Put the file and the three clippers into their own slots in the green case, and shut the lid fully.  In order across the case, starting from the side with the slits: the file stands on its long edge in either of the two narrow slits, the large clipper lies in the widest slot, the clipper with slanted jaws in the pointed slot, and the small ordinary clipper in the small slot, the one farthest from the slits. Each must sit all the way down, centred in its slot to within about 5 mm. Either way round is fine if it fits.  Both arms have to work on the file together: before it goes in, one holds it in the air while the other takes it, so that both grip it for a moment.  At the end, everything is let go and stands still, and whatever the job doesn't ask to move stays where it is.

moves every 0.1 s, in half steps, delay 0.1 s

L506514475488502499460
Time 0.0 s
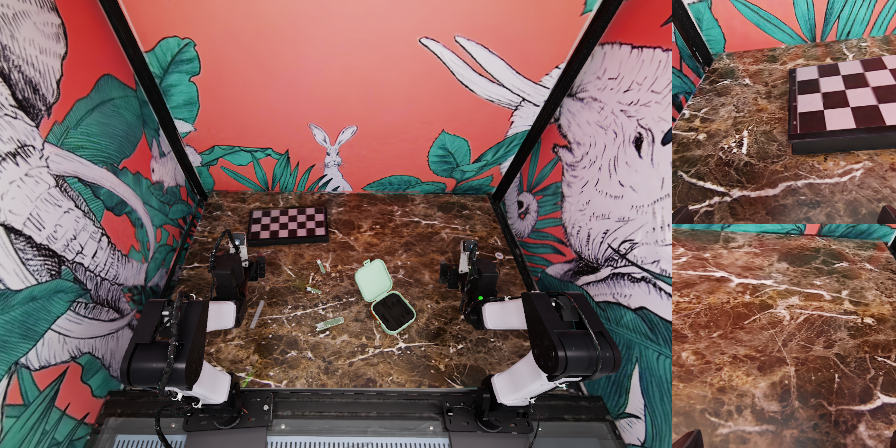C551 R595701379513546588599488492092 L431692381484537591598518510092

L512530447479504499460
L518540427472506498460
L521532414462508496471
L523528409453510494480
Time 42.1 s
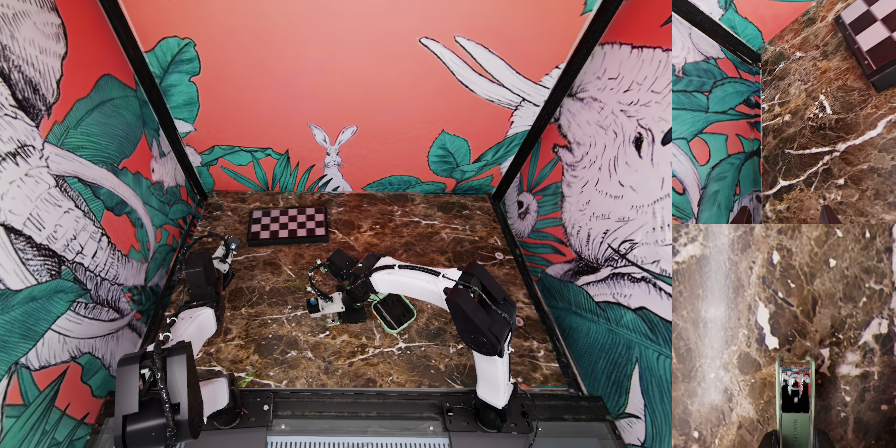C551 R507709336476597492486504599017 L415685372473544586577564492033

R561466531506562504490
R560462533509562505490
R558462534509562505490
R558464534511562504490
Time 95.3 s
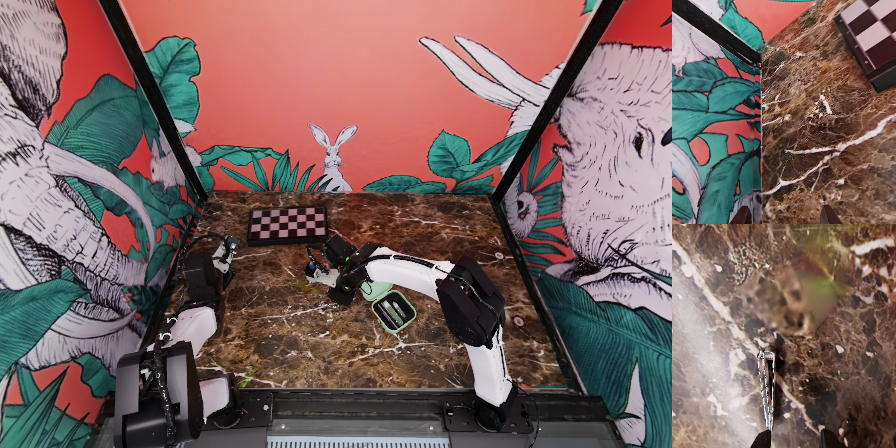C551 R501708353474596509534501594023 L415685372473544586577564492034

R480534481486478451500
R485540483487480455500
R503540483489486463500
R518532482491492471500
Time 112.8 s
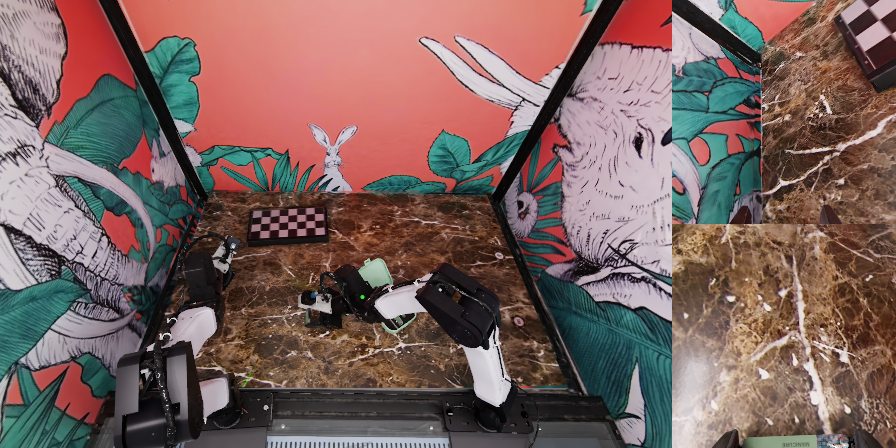C551 R480714342418557502498495600055 L415685372473544586577564492034

R488508488491512527500
R491520486490514525500
R491516486492510520500
R490504489496506515500
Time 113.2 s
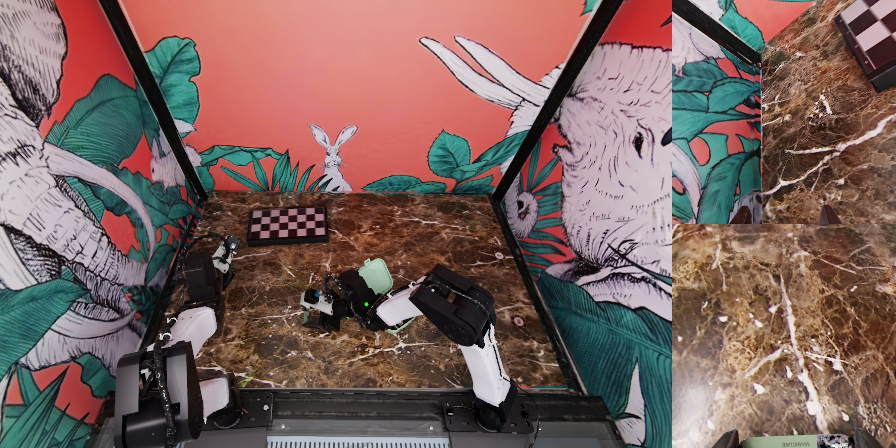C551 R479715341413549506506500600055 L415685372473544586577564492034

R490496494502502513500
R493498495503500510500
R496504491503500507500
R497508490
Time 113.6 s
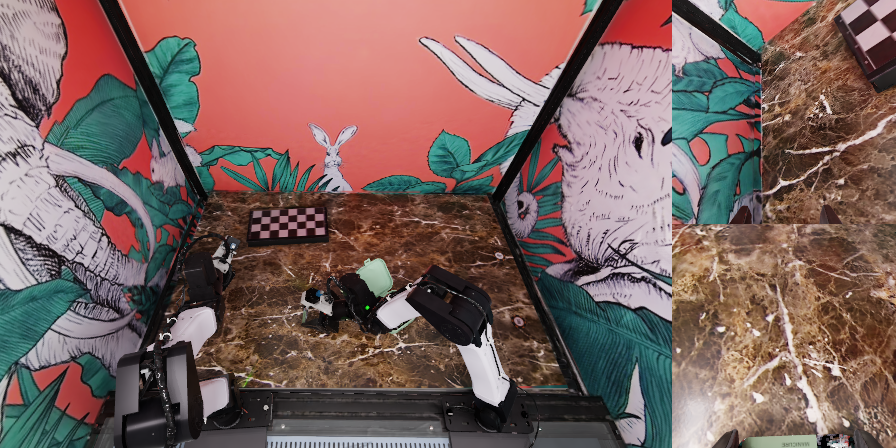C551 R478714342411545508509501600055 L415685372473544586577564492034

R497508490
R497504495
hold
hold
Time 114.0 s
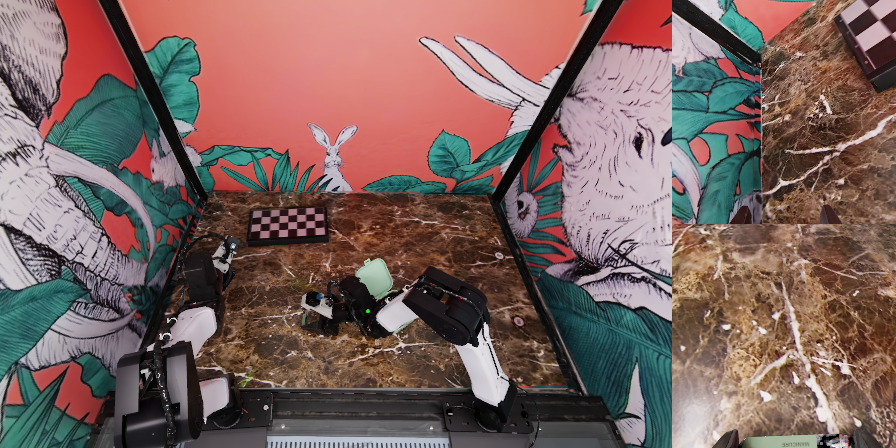C551 R478715340411544507509501600055 L415685372473544586577564492034

hold
R501504497
R501504497
R501504497
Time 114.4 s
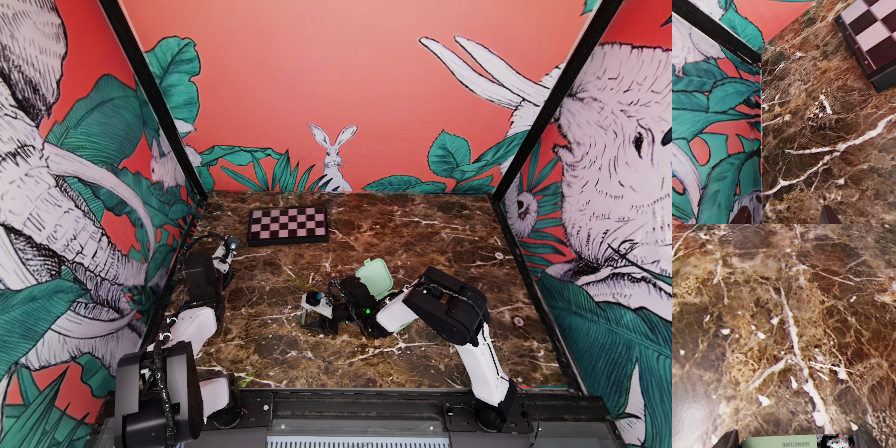C551 R478714340410543508509500600055 L415685372473544586577564492034

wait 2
R502506499
R500510500
R500512500
R500510500
R499504503
hold
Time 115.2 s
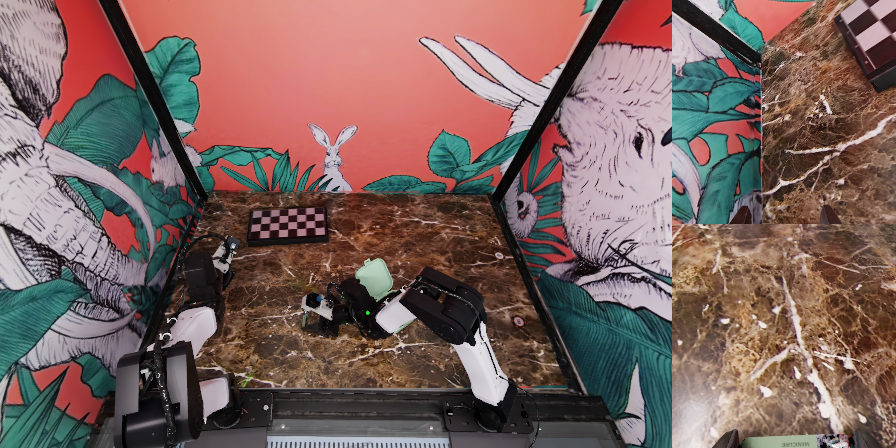C551 R478717340411544507509501600055 L415685372473544586577564492034

hold
hold
R501500502500500500514
R500500500500500500513
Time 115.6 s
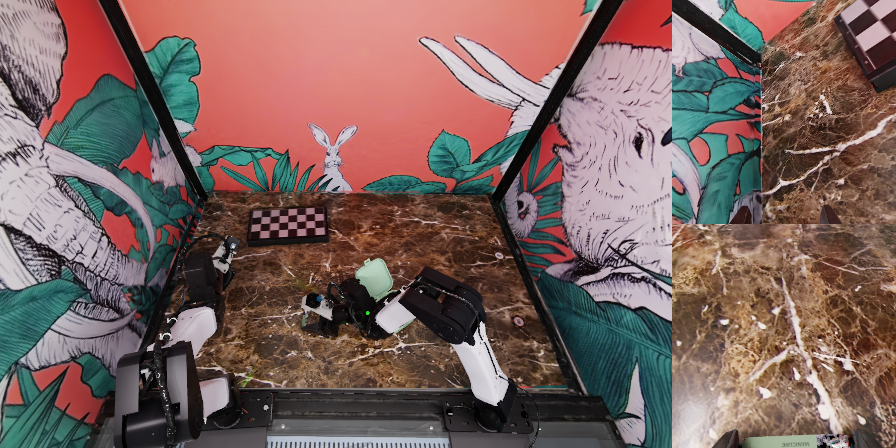C551 R478717340410544508509500600057 L415685372473544586577564492034

R501500502500500500508
hold
hold
hold
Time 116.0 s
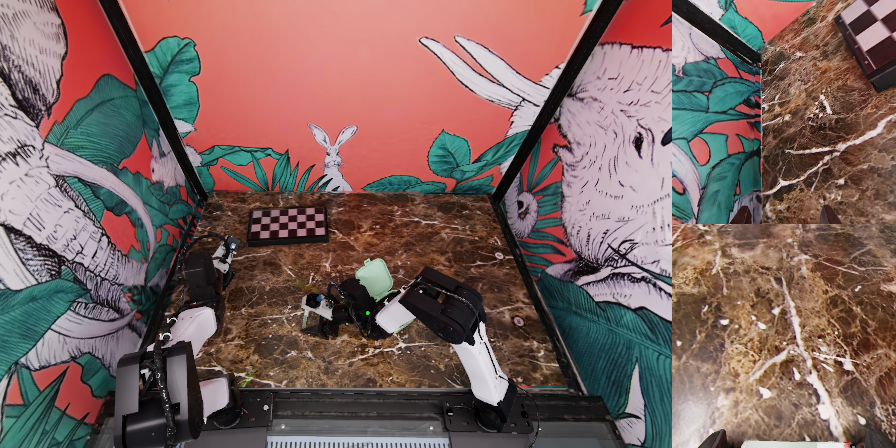C551 R478717340410544508509500600067 L415685372473544586577564492034

R503478505
R506456508
R505456506493512495460
R502454504489524490460
R502464504485536487475
R504480498479544484495
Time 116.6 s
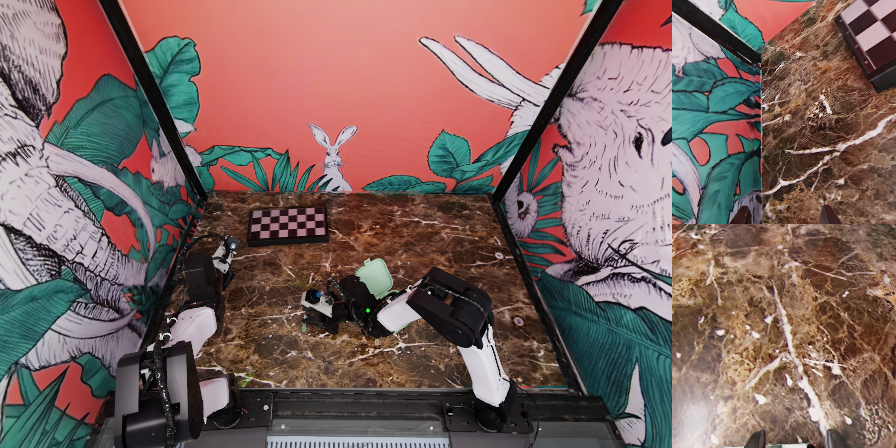C551 R478712341413547513516503599026 L415685372473544586577564492034

R508492498475548481500
R513494505474554479500
R516490510476556478500
R514482511477556480500
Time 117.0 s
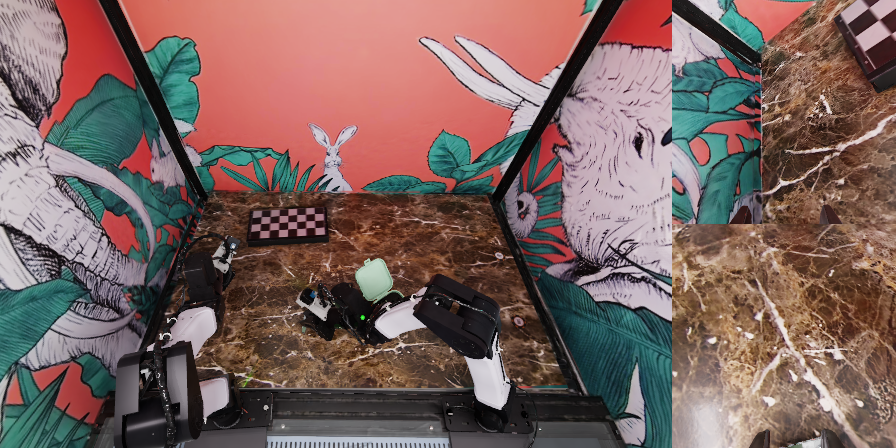C551 R478714339421557523534511593024 L415685372473544586577564492034

R511478513477556480500
R512478512477558480500
R513476509479558479500
R517476507479558479500
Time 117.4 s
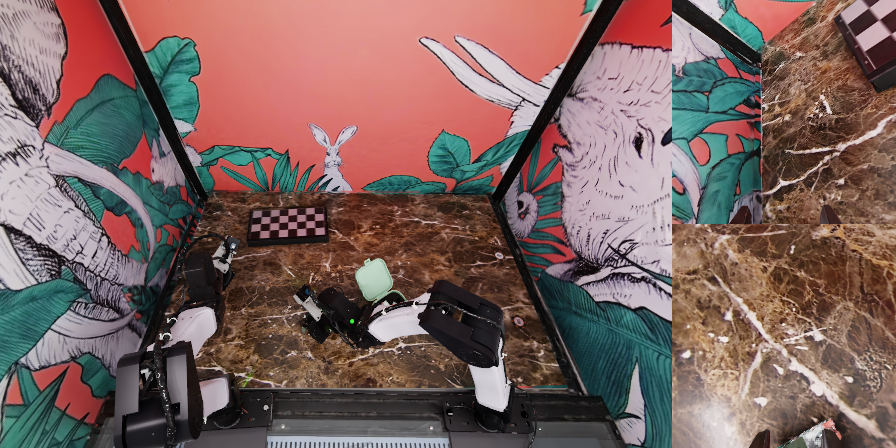C551 R478714339434568533557516580024 L415685372473544586577564492034

R518476505479558479500
R520476506479558479500
R523482502478558477500
R527492500477556475500
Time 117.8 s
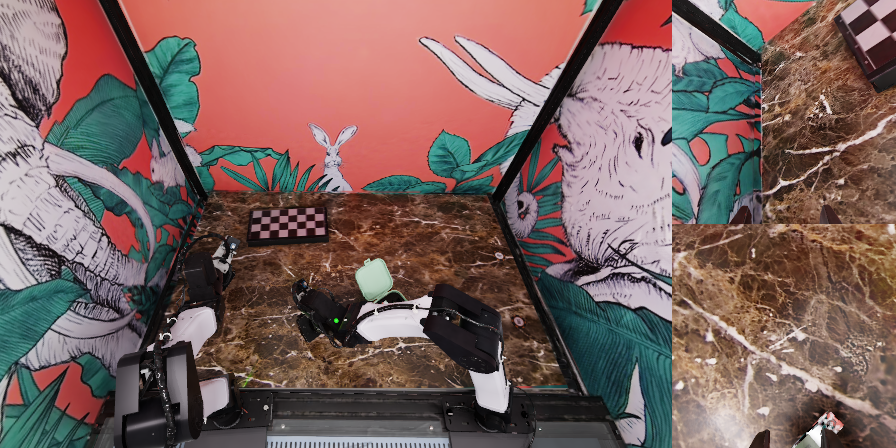C551 R477710339449576540576518562024 L415685372473544586577564492034

R531506496475556472500
R538514491475556467500
R535510490475556466500
R531502492475556467500
